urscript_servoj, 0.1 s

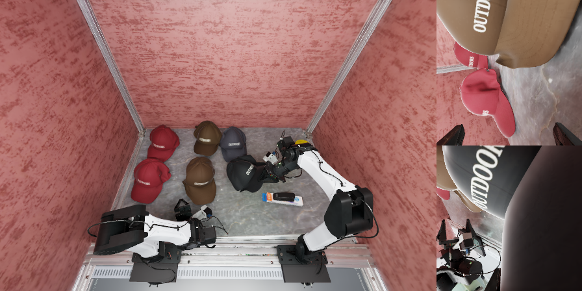R joints 11 92 76 -70 -39 18, 268 -141 179, -7 61 -79, -10 -79 -61, 6. L joints -77 80 25 -48 -63 -16, 172 211 79, 85 29 -44, -41 -15 -90, 80. Camera -117 60 890, 63 -1 -77, 1 -100 1
servoj([0.1989, 1.6004, 1.3208, -1.2187, -0.6844, 0.3178]) # right
rq_move(237) # right
servoj([-1.3491, 1.3943, 0.4321, -0.8385, -1.1071, -0.2783]) # left
rq_move(27) # left

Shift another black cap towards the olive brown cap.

servoj([0.2910, 1.4614, 1.2473, -1.0743, -0.5691, 0.6007]) # right
rq_move(255) # right
servoj([-1.3491, 1.3966, 0.4321, -0.8385, -1.1071, -0.2783]) # left
